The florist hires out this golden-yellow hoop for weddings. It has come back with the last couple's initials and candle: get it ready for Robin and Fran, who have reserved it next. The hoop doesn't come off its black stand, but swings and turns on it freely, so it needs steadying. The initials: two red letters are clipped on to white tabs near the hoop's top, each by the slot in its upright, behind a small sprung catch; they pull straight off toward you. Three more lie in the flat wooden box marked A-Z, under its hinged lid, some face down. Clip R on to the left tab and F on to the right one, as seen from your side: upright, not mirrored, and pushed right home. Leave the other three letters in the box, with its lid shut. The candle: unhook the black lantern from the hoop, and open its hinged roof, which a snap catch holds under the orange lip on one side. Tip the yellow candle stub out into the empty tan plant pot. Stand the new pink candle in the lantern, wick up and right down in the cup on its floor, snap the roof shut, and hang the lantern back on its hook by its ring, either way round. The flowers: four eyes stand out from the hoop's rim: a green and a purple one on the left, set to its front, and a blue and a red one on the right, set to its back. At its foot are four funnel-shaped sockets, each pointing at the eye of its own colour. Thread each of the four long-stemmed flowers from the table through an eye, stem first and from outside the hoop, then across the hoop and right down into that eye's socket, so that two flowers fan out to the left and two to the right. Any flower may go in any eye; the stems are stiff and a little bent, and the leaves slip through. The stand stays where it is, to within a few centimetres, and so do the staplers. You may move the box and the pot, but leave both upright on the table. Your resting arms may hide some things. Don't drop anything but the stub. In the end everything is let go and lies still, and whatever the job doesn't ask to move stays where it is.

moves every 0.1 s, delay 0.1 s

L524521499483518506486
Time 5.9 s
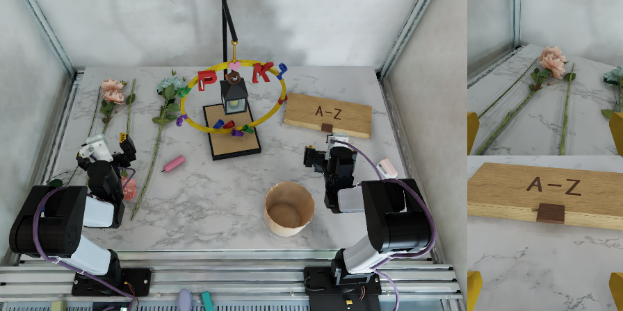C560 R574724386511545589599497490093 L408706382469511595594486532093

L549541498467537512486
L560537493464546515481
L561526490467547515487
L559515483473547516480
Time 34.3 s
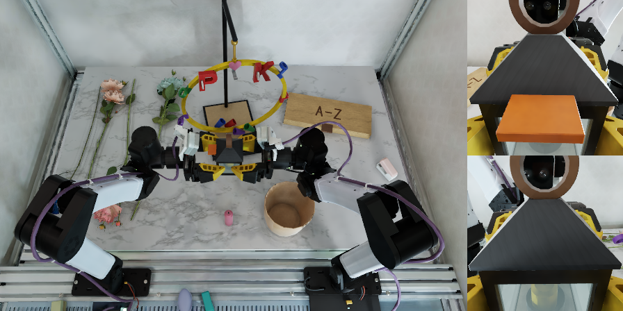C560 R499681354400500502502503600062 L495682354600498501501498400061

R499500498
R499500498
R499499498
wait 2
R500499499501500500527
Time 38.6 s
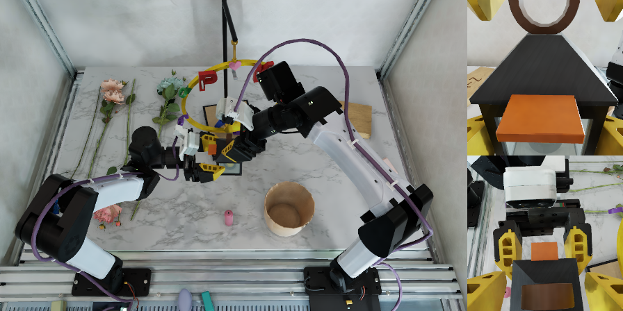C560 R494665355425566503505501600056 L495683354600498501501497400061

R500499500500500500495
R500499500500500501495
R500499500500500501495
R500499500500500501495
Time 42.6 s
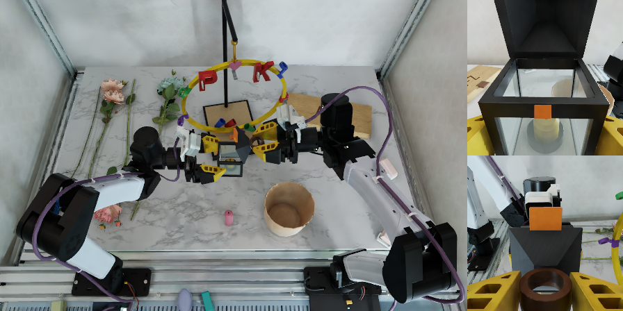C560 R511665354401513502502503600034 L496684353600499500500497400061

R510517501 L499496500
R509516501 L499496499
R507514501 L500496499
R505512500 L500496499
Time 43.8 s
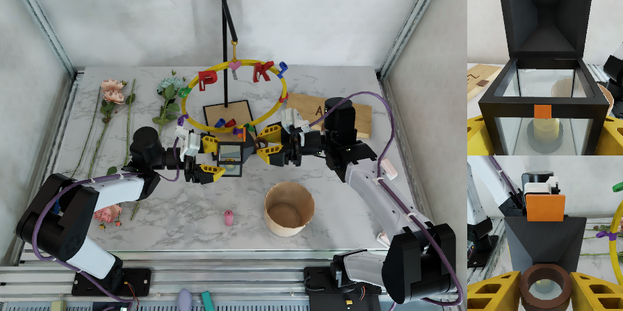C560 R514668354401513503503503600034 L495684354600499500500496400061

R501506500 L501497499
R501506500498501498500 L501497500
R501505501 L501497500
R500504501 L501497500
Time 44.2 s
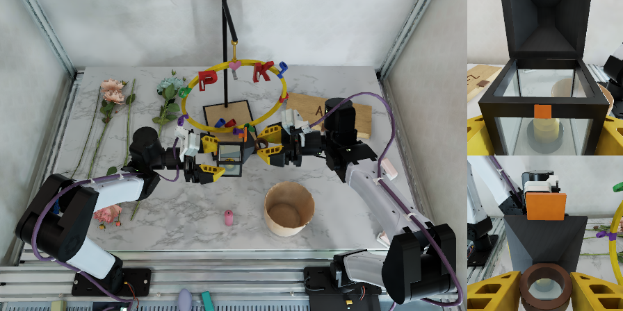C560 R514668354401513503503502600034 L495684353600499500500496400061

R500503501 L501497500
R500503501 L501497500
R499503501 L501497500
R499502501 L501498500
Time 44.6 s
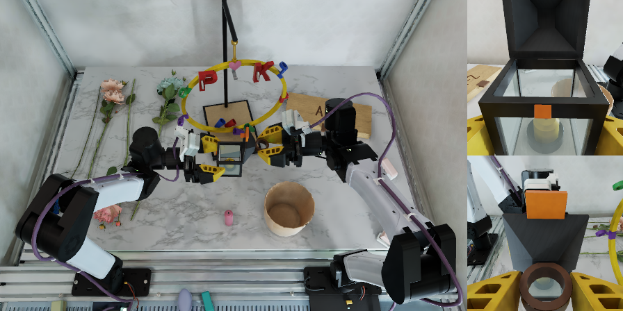C560 R514668354401513503503502600034 L495684353600499500500496400061

R499502501 L501498500
R499502501 L500498500
R499502501498501499525
R498502501498501499525
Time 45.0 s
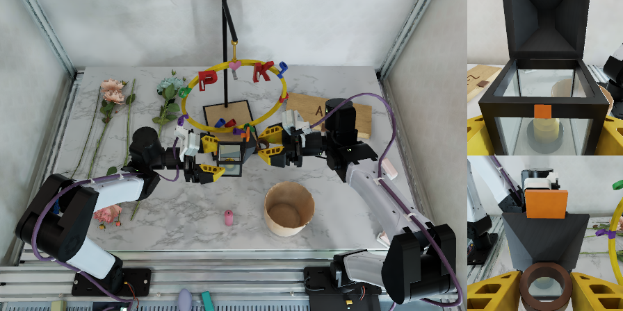C560 R514669354401514503503503600040 L495683353600498500500497400061

R498500502498501500514 L501503500
R498497502 L502511502496500503490
R498496502 L502514503495500503490
R499496502 L502513503495500503490
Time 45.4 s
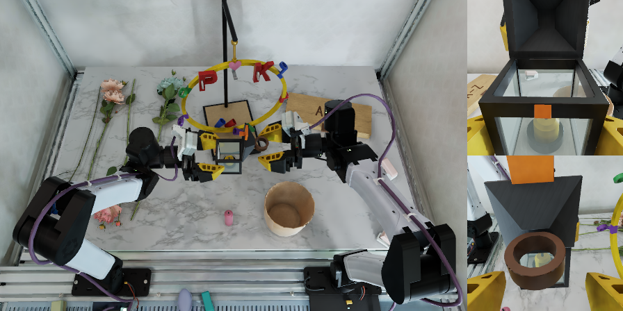C560 R515670354401515503504504600058 L495680353600496500500501400061

R515495502503507501500 L502513502495500503490
R532494502505513500500 L502512502496500503490
R544491509505520499500 L502510502497500502490
R548486517504523498500 L501506501
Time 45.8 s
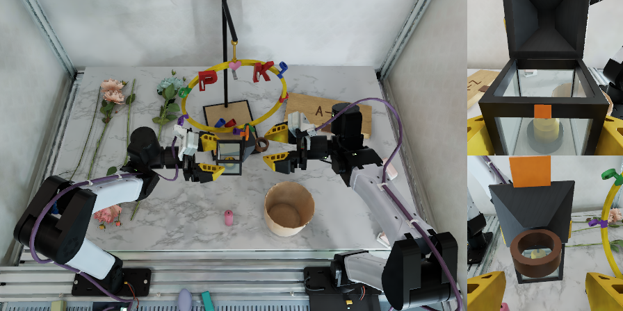C560 R520670355402515512513504599058 L495682353600498500500498400061

R536487537497522494500 L501502500
R527489556489521491500
R527481565490523488500
R535479564492526485500
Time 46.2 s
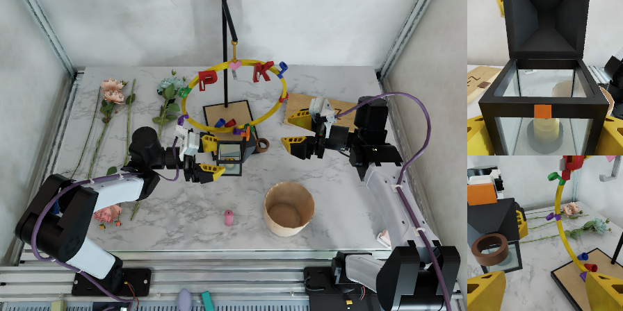C560 R531666364407519532533503594058 L495683354600499501501496400061

R549491539495528484500 L520500493483500502490
R559502520497527484500 L539502487465499504490
R564526497496524486500 L555500475456501505490
R563535482496521487500 L558498469454501506490
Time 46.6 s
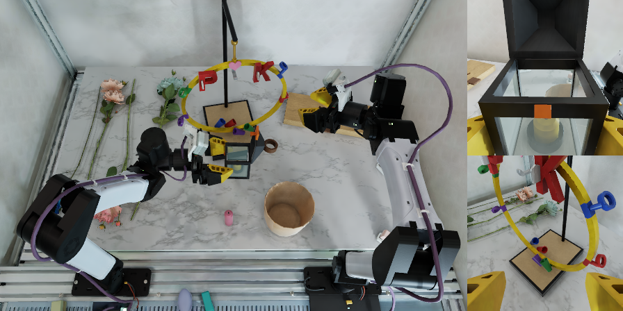C560 R544662381422533554558503582058 L500683352600500500500487401061

R549545470494515490500 L555495470457499506490
R537550467491511493500 L554493472459498506490
R520535477494505495500 L553492467466501505490
R509517486497502496500 L553493461472504504490
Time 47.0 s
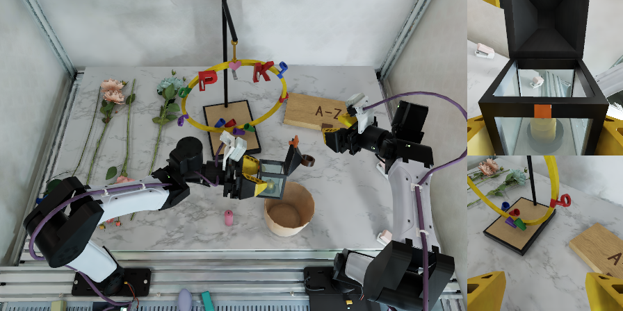C560 R562675375439544566575503567058 L520681339600505493497451413061

R501501494501499497500 L535496473481502503490
R500496496503498498500 L517497489488500502490
R500496496502498498500 L503497501493498500490
R500497496502498498500 L500495507496497499490
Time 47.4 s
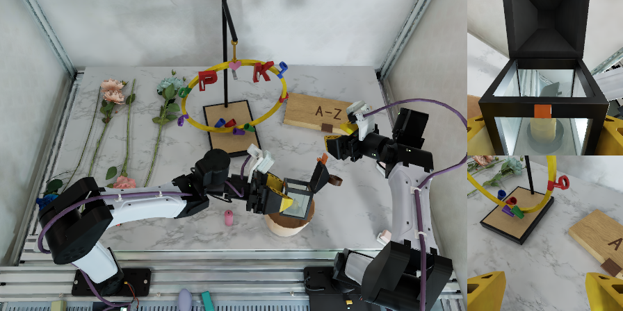C560 R565680372442548565576505564058 L533680326599508486495434425061

R499496497 L500494505497498498490
R499496498 L500494504498499498490
R500496499 L500494503
R500497500 L500494502
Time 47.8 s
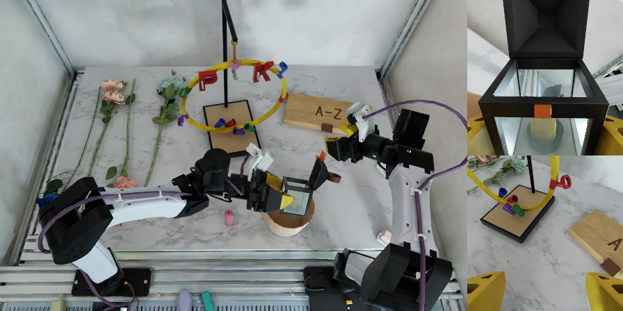C560 R564680371442549565576503565058 L533681328599509488498431428061

R500497501 L500495500
R499497501 L501495499
R499497501 L501496499
R499497501 L500496499
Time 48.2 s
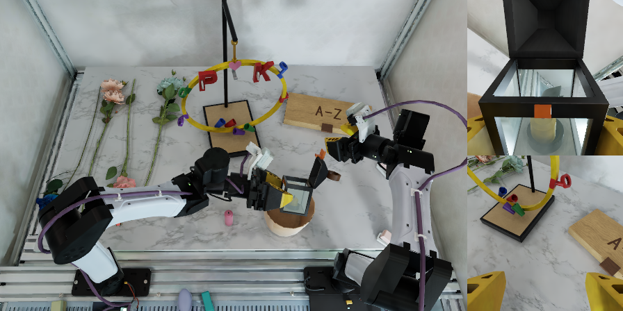C560 R565680371442549565576503565058 L533680328599509489498430429061

R499497501 L500497499
R499497501 L500498499
R499497501
R499497501
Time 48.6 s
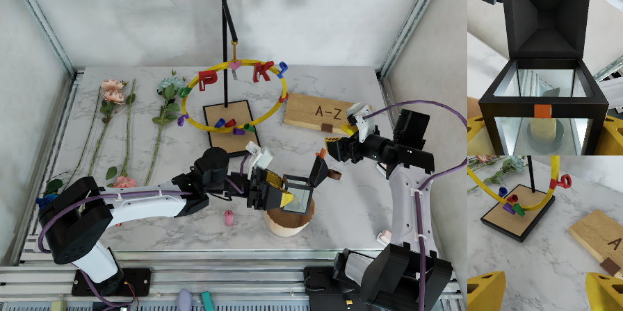C560 R565680371442549565575503566058 L533679328599507489497431428061

R500498501
hold
hold
hold
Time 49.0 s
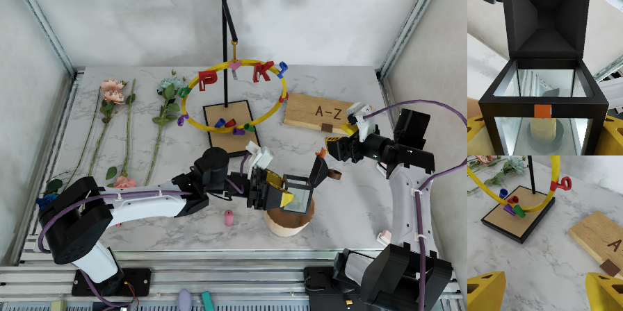C560 R564679371441548565575502566058 L533679328599507489497431428061

hold
L499506497481499506490
L498511495462498513490
L498512493452497516490
L497511492450496518490
L496507492452495518490
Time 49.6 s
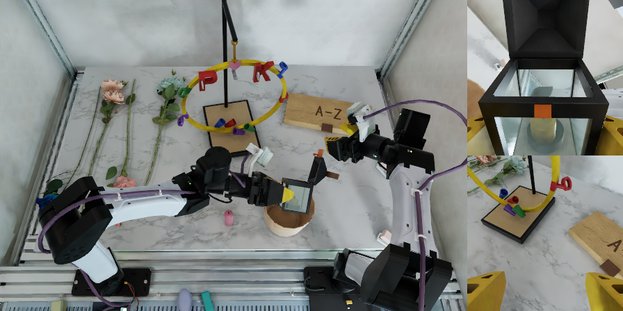C560 R564679371441548565575502566058 L534681328599512488505413451061

L495504491454495518490
L495499491455494517490
L494495491457493517490
L495492491459492517490
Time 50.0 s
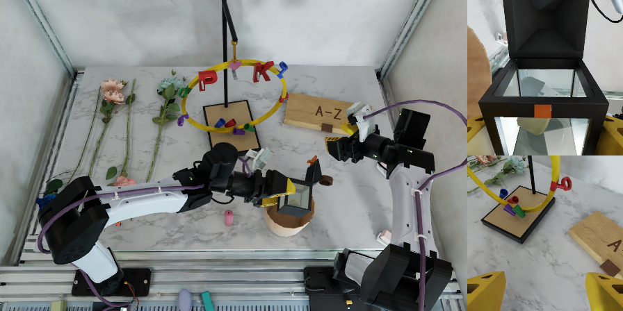C560 R564679371441548565575502566058 L534684328597522487522403493061

L495491491460492517490
L495492491462492517490
L494494492463492517490
L494496492464492518490
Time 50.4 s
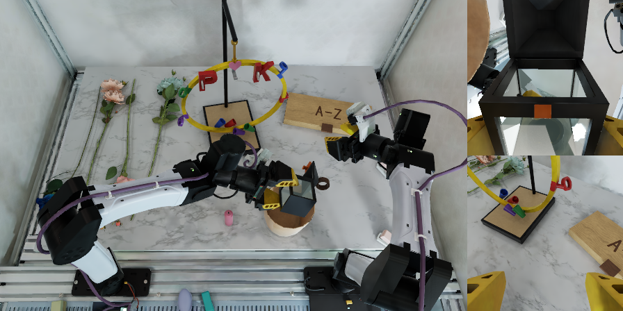C560 R564679371441548565575502566058 L535680329594530486533410530061

L495498492464492519490
L498496495470493516490
L501497498475494513490
L500506497481496511490
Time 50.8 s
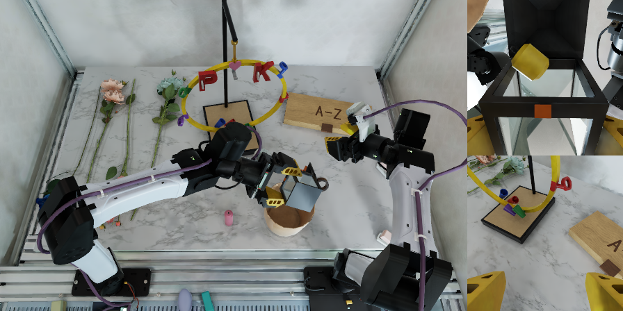C560 R564679371441548565575502566058 L535674329593534485537424553061

L498513495486498510490
L495516494490499509490
L496513494493500508490
L496511494495501506490
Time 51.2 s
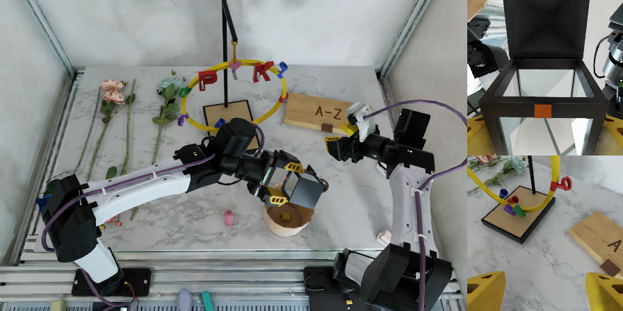C560 R564679371441548565575502566058 L536673330592536484538433563061

L496509495496501505490
L498505496508503499490
L500500497521505492490
L501496499533507486490
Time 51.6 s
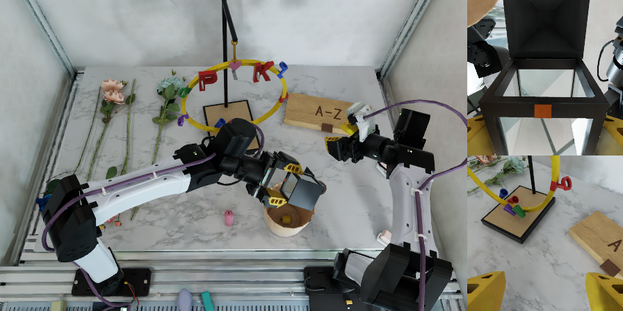C560 R564679371441548565575503566058 L536674330591538483540433563061

L501492500541509482490
L498487497549510478490
L496482495555511474490
L493483492559512473490
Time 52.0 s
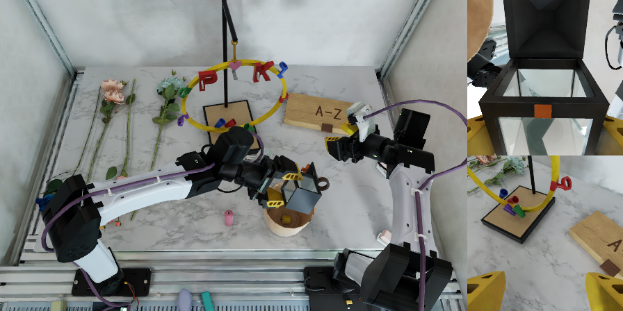C560 R564679371441548565575503566058 L536679330593534486537414536061

L492482492561512472490
L486482501563508474490
L480483508564504476490
L464481525565496479490
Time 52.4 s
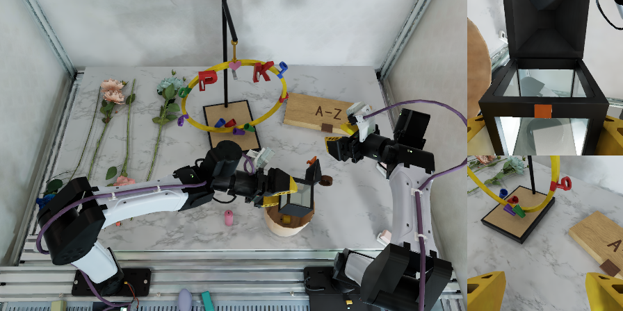C560 R564679371441548565575502566058 L534684328596524489523403488061

L451478541566488481490
L442481552566481486490
L440484553566477491490
L440489551565474497490
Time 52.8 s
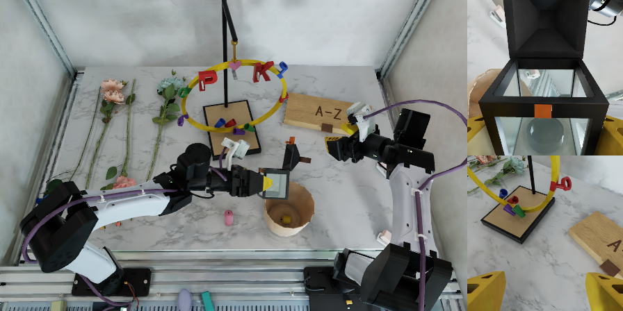C560 R564679371441548565575502566058 L522686338599517505516417447061

L440493551564472502490
L440490550563469506490
L440485549564467508490
R493507493490508500500 L452494536550473509490
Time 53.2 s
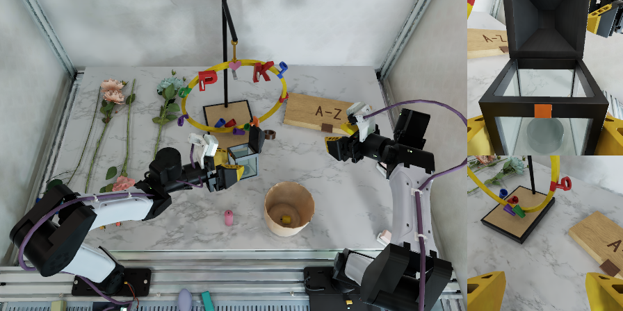C560 R565679371441548565575502566058 L502691357591509540540460417061

R486514486480516500500 L464507525535479510490
R481520479471523500500 L471521516522484511490
R481524473465528499500 L473526512516486511490
R475522467466530498500 L478515509513489507490
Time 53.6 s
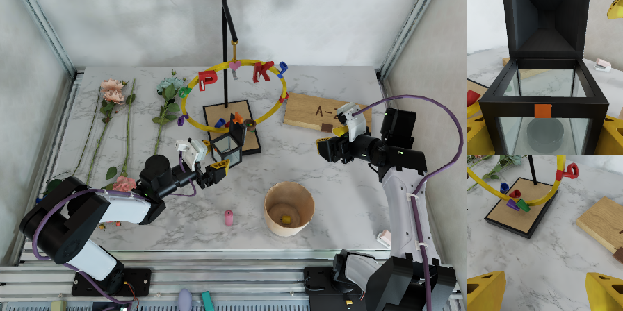C560 R558682369447558562581512558058 L492698365582505557558489419061

R466518462468530496500 L484501505511493503490
R461513459474529496500 L489490501510496500490
R464508461479531496500 L491488500509497499490
R468508464484533496500 L491491499508497499490
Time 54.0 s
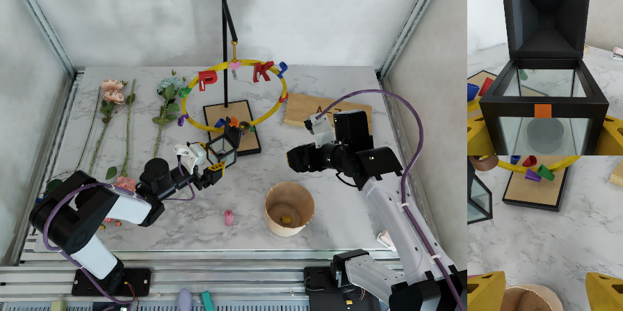C560 R540686357456575549588524541058 L490702367579507561562496421061

R469507466489534496500 L491492499507497499490
R467509466493533498500 L493493499506497499490
R466511466497533499500 L496493500504498499490
R461515463500531501500 L498494500503499499490
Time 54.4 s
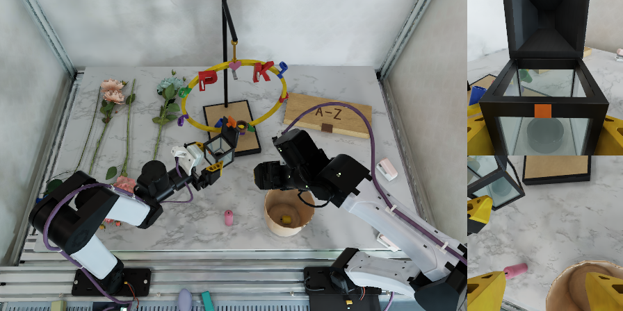C560 R523687345464581545593527526058 L488701367578505563563499422061

R455517462503529502500 L499496500
R454526462505523499500 L499498499
R456533463506517496500
R474538486507517492500
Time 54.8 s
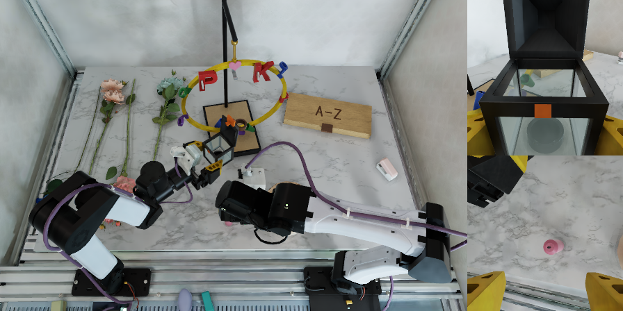C560 R501696325472585546596526510058 L488700367577502564564501423061

R489538507508517489500
R502522518508514492500
R506506516508510496500
R508494513508507499500
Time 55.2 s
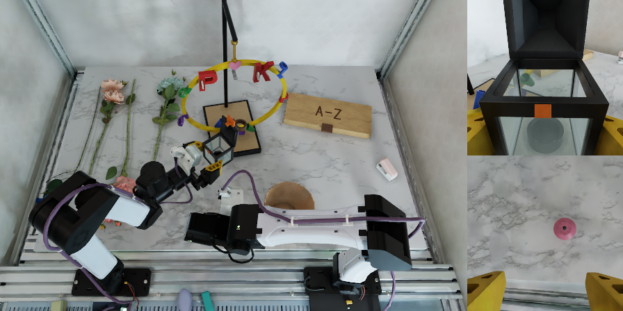C560 R494709321485587547599516502058 L488700367577503564564501423061

R508492511508505499500
R509494510508504498500
R510494510508504498500
R509495509507503497500
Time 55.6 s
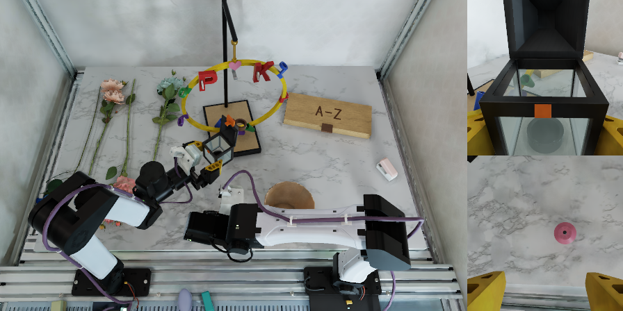C560 R494709322486586549599517499058 L488700367577502564564501423061

R508496506505502498500
R506497504504501498500
R506499502
R505500500
